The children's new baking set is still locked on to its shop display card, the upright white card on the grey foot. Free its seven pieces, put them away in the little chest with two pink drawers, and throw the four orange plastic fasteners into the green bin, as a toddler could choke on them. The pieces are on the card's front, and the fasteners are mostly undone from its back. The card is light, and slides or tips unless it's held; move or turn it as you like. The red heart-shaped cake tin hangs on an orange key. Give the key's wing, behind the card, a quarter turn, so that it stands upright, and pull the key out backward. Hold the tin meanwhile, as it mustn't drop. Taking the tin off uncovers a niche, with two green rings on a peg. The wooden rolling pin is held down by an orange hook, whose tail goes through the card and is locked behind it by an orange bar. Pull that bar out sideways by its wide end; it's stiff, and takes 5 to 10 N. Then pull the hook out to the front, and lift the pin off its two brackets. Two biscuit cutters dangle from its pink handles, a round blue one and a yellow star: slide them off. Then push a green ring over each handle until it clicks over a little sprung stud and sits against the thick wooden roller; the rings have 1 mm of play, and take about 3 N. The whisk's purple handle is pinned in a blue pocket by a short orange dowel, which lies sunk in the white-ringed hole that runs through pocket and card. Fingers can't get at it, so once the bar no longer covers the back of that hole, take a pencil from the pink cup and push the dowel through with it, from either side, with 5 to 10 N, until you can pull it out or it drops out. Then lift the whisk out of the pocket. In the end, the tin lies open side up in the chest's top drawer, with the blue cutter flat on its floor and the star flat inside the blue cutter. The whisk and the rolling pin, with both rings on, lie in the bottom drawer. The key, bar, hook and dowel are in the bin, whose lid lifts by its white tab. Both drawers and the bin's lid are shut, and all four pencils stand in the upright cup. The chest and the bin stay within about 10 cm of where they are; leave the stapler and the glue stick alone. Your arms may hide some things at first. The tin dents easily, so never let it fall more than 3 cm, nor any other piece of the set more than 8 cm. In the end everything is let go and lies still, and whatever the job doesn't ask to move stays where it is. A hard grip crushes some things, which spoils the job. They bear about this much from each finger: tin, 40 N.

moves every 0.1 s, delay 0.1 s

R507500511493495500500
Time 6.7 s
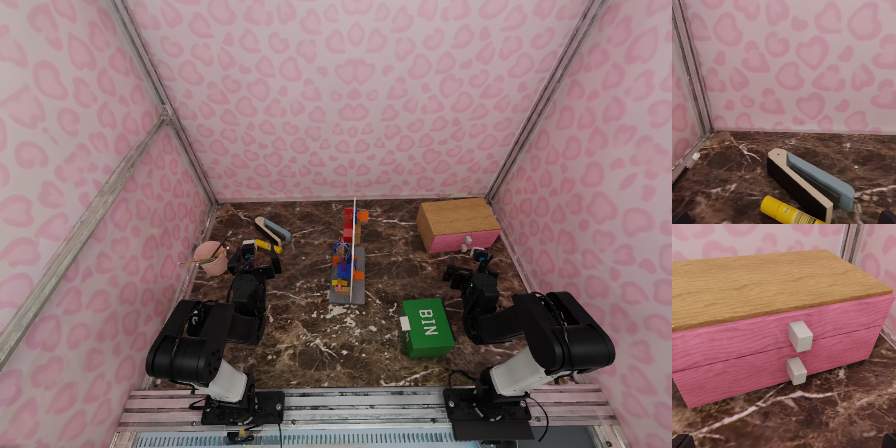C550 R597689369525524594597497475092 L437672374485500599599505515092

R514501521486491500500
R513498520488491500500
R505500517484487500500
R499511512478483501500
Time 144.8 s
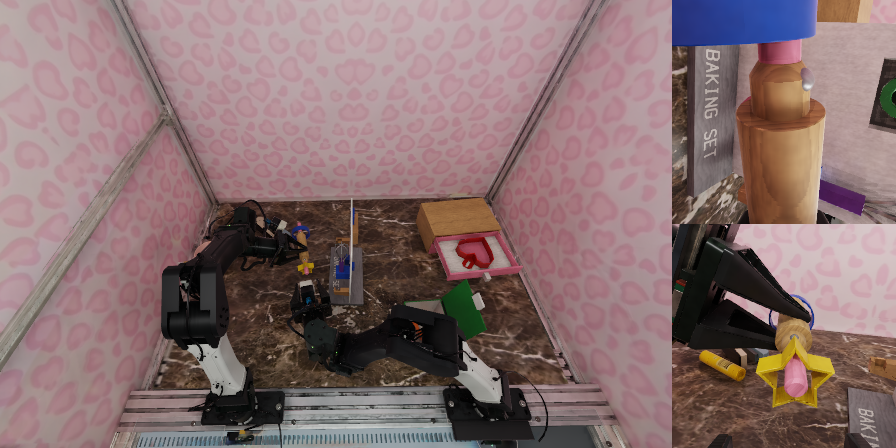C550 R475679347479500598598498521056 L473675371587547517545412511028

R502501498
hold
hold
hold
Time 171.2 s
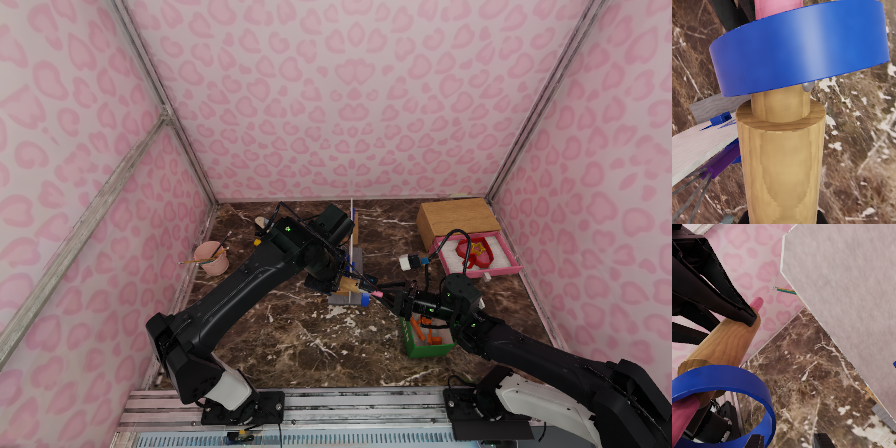C550 R518659331406511533533561573025 L496654334527594520463530412027

R490494503503499503500
R490495503503499503500
R493496502502499503500
R496496501502500502500
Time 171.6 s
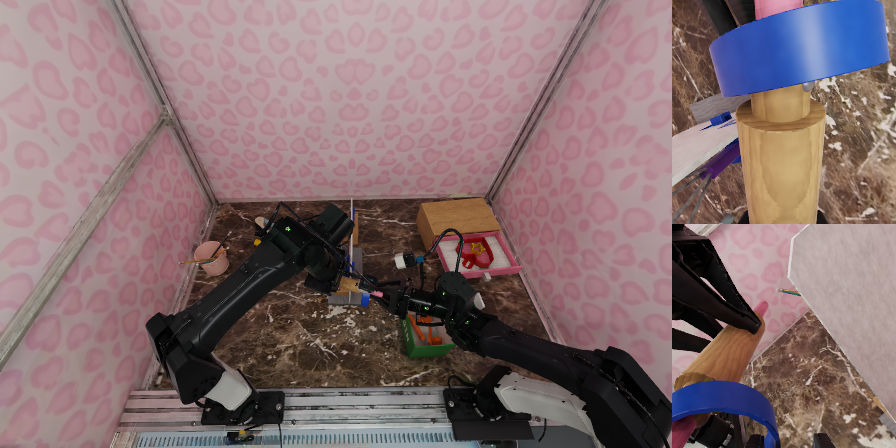C550 R516659331406509532531560574025 L496654334527594520463530412027

R497495500
R498495500
R498496500
R499497500
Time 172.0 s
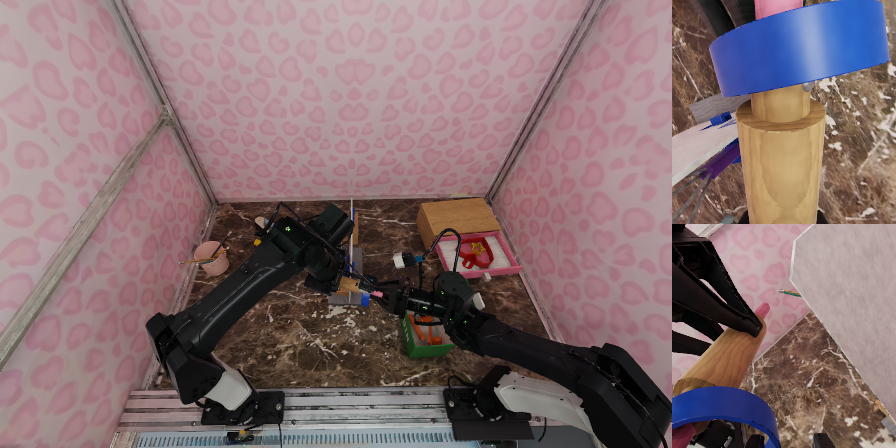C550 R515659332405508532530560574025 L496654334527594520463530412027

R499498500
hold
hold
hold
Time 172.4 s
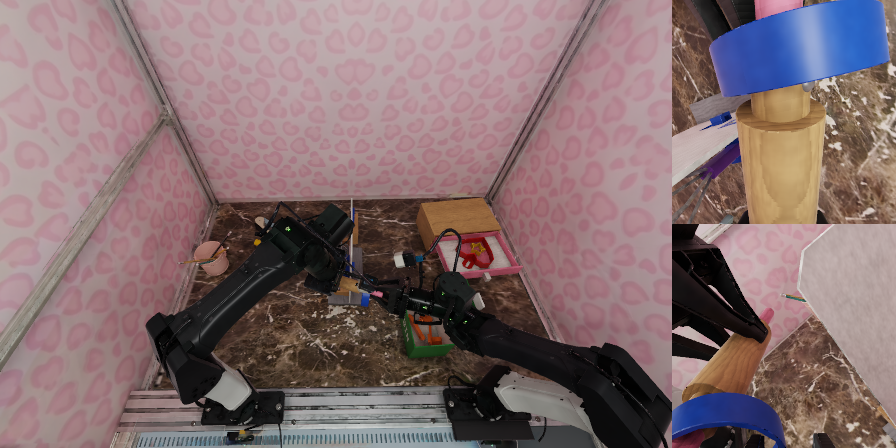C550 R515657332405507532529559575025 L496654334527594520463530412027

hold
hold
R500501499500500500474
R500501499500500500474
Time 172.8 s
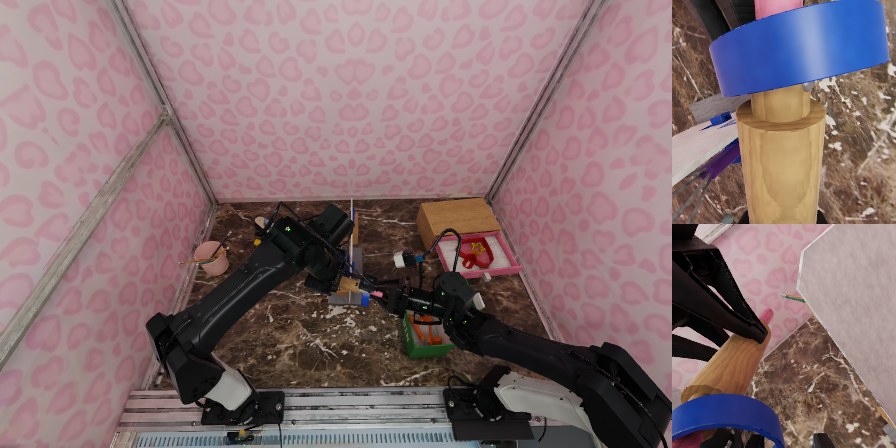C550 R515658332405506532529559575017 L496654335527594520463530412027

R500501499500500500491
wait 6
R500502500
R501502500
R501502500
R500502500
R500502500
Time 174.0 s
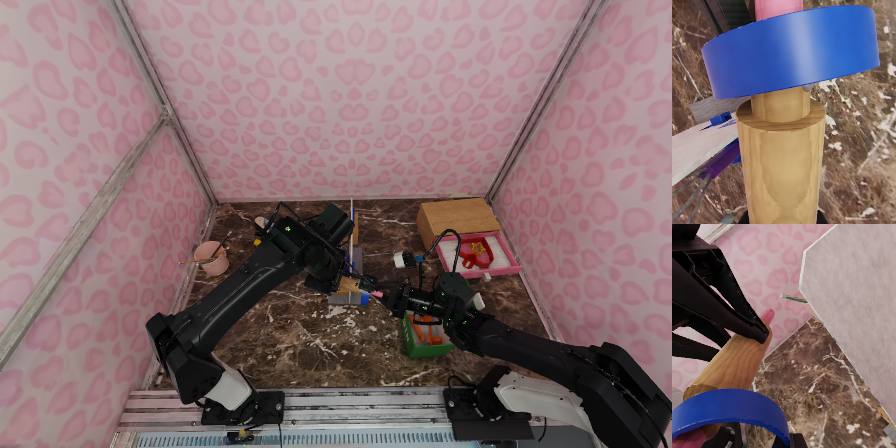C550 R515657332405506532529559575003 L496654335527594520463530412027

hold
hold
R508496496
R517490492
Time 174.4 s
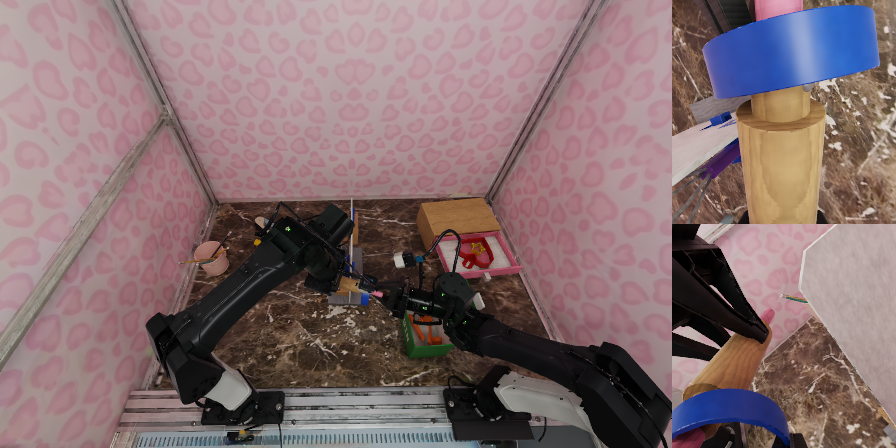C550 R515658332405506532529559575003 L496654335527594520463530412027

R526488487
R532489483
R532497481497498498498
R531503480495497496498
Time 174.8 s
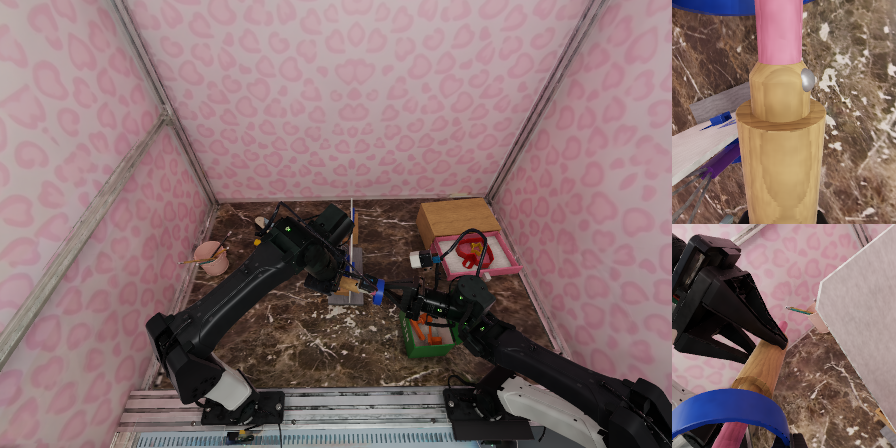C550 R523651329406502535529557577003 L496654335527594520463530412027

R523507492494496491498
R515510503494496486498
R507513519494496480498
R504514529495496477498
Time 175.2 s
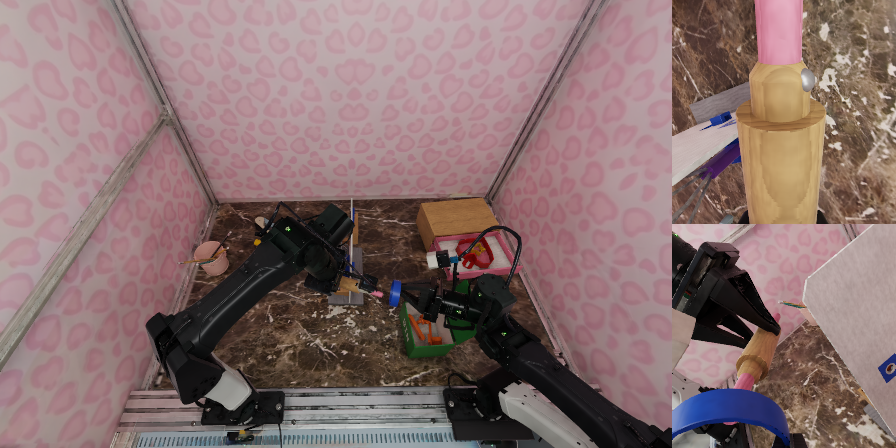C550 R531650329407508536534557575003 L496654335527594520463530412027

R503512522497496482498
R510516520497496481498
R515517519497496480498
R514511518498496483498
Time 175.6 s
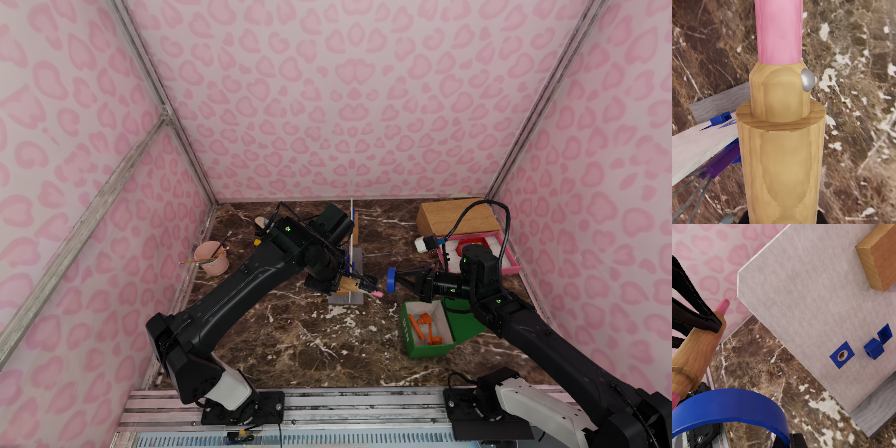C550 R532655339411529534545554571003 L496654335527594520463530412027

R519514517497496483498
R525517516495497481498
R524513515496497483498
R527513514496497482498
